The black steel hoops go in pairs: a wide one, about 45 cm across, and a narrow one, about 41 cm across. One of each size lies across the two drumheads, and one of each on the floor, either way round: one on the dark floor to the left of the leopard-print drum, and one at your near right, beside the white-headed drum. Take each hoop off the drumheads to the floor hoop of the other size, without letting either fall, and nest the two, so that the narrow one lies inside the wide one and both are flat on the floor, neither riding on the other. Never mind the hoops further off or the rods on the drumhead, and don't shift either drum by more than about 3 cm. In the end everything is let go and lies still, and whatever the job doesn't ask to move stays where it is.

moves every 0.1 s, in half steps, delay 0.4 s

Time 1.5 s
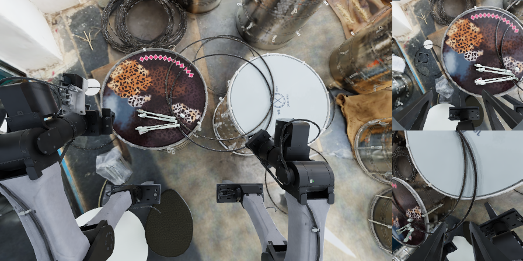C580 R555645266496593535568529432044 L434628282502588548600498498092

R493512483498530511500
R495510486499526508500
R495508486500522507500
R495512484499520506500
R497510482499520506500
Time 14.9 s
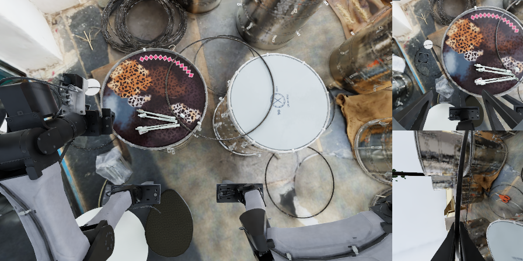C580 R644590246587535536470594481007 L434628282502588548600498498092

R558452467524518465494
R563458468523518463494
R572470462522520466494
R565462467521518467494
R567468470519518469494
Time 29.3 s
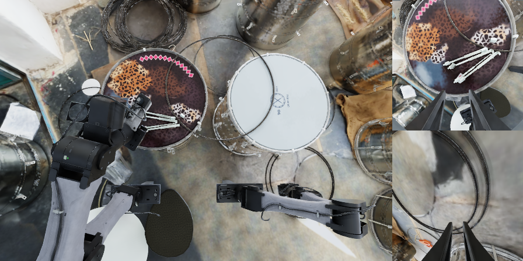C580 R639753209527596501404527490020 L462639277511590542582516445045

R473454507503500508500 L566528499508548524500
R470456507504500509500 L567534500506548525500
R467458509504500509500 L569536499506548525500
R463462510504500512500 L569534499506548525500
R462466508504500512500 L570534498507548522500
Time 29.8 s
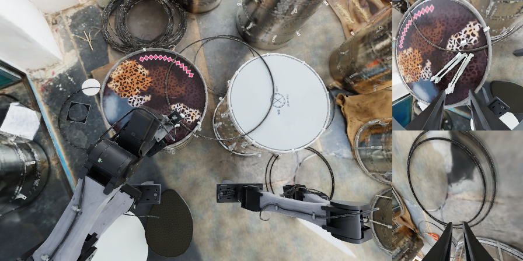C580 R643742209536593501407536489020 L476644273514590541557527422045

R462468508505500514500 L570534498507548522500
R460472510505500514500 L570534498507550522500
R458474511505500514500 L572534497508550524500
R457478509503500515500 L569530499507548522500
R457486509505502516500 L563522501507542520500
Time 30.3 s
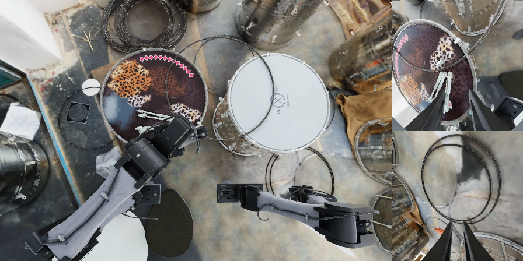C580 R645731209541591501409541489020 L491650271514592537525533409045

R457492509505502516500 L554510505508536514500
R457500509505500516500 L538494507509526506500
R459500508505500516500 L532492506508522504500
R462500508503500515500 L530494507508520504500
R462498508503500515500 L534496505506518505500
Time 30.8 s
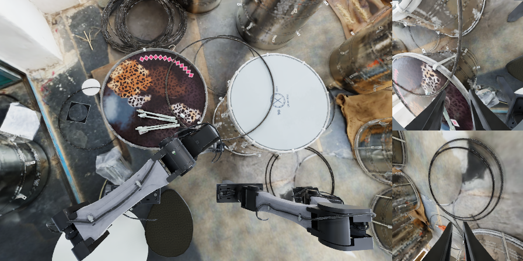C580 R646724209543590501410543489020 L503659268512594532492533406045

R464498509503500515500 L531498505506516505500
R464498509503500515500 L528496504506516505500
R466498508504500512500 L526496505506514505500
R469498508504500512500 L526496505506514505500
R469498508504500512500 L525496507505512504500
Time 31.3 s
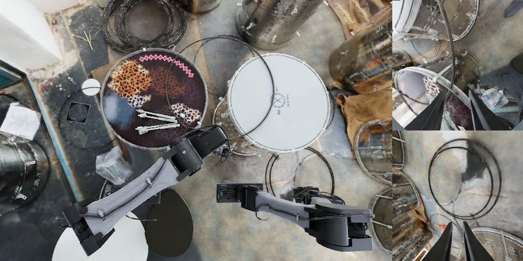C580 R646723209543590501410542489020 L508661268512594532479534408045

R466502508504500512500 L519494506505510504500
R466504508502500513500 L514490505506506501500
R466504508502500513500 L511490504506504501500
R466506508503500515500 L509490506
R466504508503500515500 L509490506
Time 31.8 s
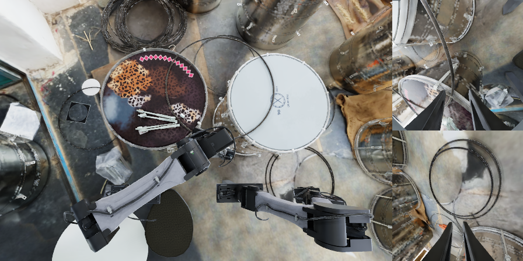C580 R646722209543590501410543489020 L511662267512594531471533410045

R466504508504500512500 L509490506
R469504508504500512500 L509490506
R470504507504500512500 L509490506
R470504507504500512500 L509490506
R470504507504500512500 L508492504
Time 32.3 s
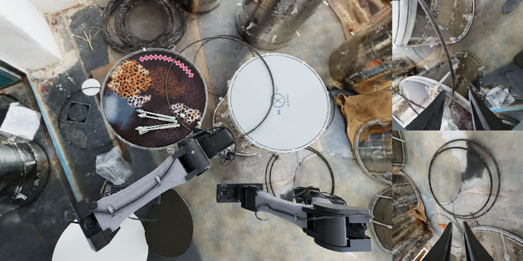C580 R645722209542591502410542489020 L512662267512594532470534411045

R470504507504500512500 L504498502
R470504507504500512500
R472504506503500510500
R476504505502502509500
R480506503500502507500
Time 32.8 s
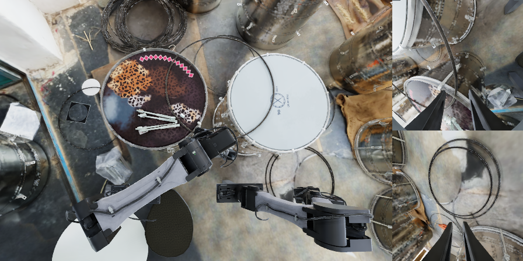C580 R645722209542591502410542489020 L513661268513593533470535412045

R482508503500500507500
R482508503500500507500
R484506502
R487506502
R487506502
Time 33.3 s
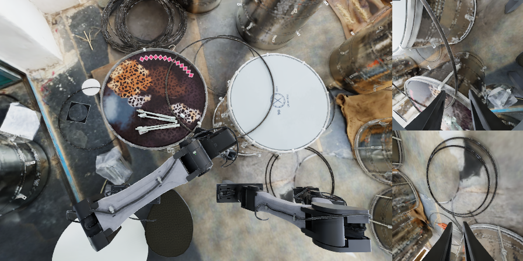C580 R644721210540592503409540490020 L513661268512593533469536412045

R490504503
R490504503
R490506503
R490504503
R490504503
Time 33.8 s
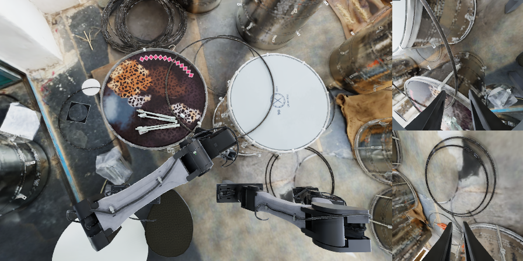C580 R643721210539592503408539490020 L513661268512593533469536412045

R490504503
R490504503
R490504503
R491504502
R491504502
R494504502
R496502501
R496502501
R496502501
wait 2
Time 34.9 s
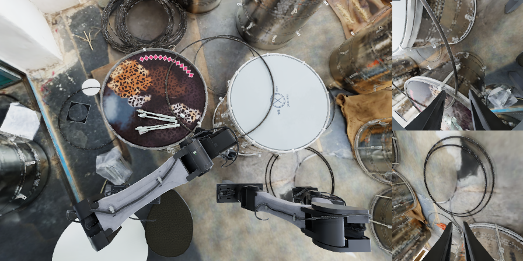C580 R642722210537593503408538491020 L513661268512593533469536412045

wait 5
L509516508500494500500
L517534517500488500500
L519548523500488500500
L522552526502488496500
L517548527502490493500
L508554524501492494500
L501546519500492497500
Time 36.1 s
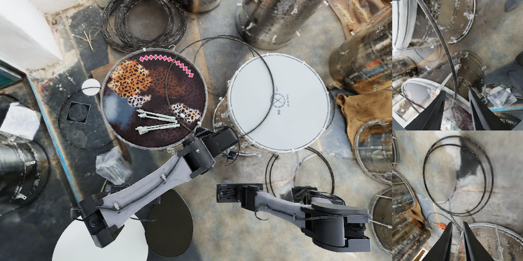C580 R642722210537593503408537490020 L514664269509594533469534411045

L497534512500494497500
L496520511500494497460
L492516509500494497460
L489516508499494498477
L489516506498496501494
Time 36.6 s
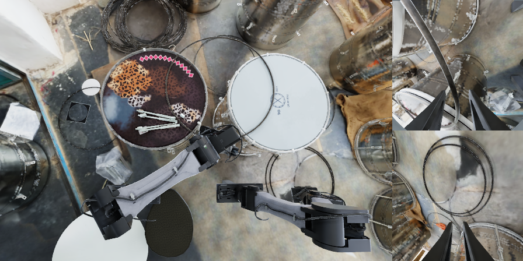C580 R642722210537593503408537490020 L518671271510594533470535411045

L490516503498498501494
L490514503498498501494
L491492504503498500507
L489468506506498498500
L490446507510498497500
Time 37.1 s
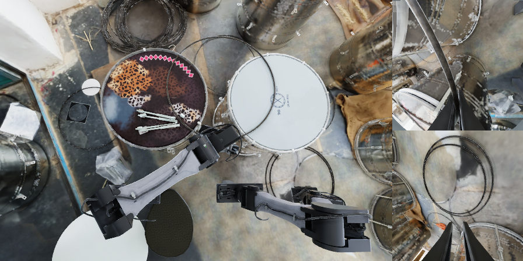C580 R642722210537593503408537490020 L518671272511593534473536411006

L493424510514498495500
L492410516516496495500
L490404517521498495500
L491402519522498493500
L491402519522498493500
L492400516524500492500
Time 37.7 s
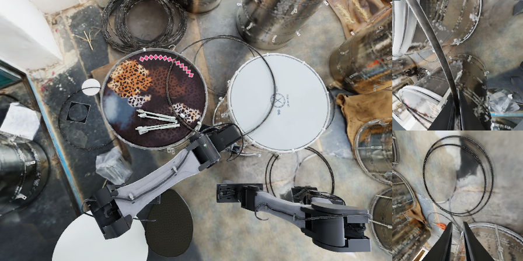C580 R642722210537593503408537490020 L518668273511593534473536411007

L495400516524500492500
L495406516524500492500
L496406515521502492500
L496414515521502492500
L498420514520504493500
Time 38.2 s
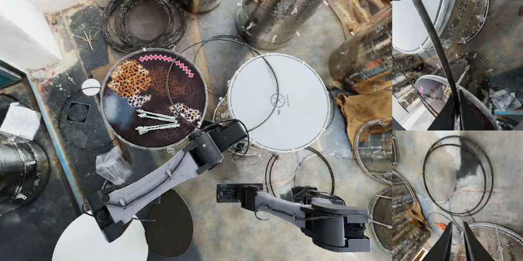C580 R642722210537593503408537490020 L518656275511591541475542413007

L499426516518504494500
L499430516516504495500
L500436517516504495500
L501448519514504499500
L503454520514504499500
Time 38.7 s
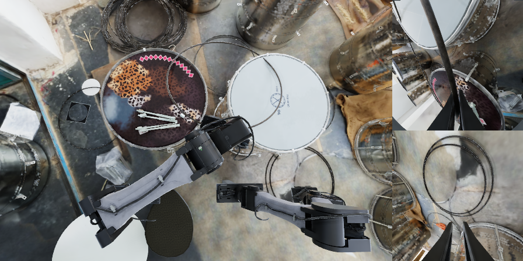C580 R642722210537593503408537490020 L519643278514586549478550417007

L504454522514504499500
L504454522513504498500
L504454522513502498500
L501466519510502497500
L501476514508502497500
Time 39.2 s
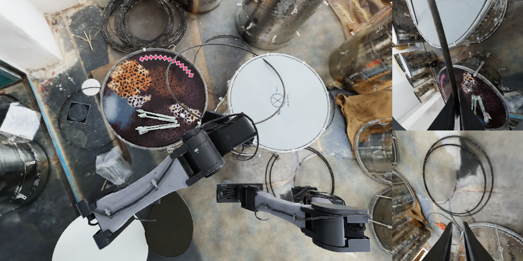C580 R642722210537593503408537490020 L519634280515583554478556420007

L498482511506504498500
L500484510506504498500
L500484510506504498500
L502484509506504498500
L502484509506504498500
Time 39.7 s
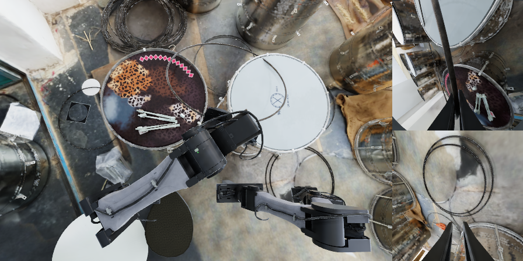C580 R642722210537593503408537490020 L520630282516581556478558422007

L502484509506504498500
L500484510506502498500
L500484510506502498500
L500486507505502496500
L500488507505502496500
L500488507505502496500
L502488506505502496500
L502488506505502496500
L500488507505502496500
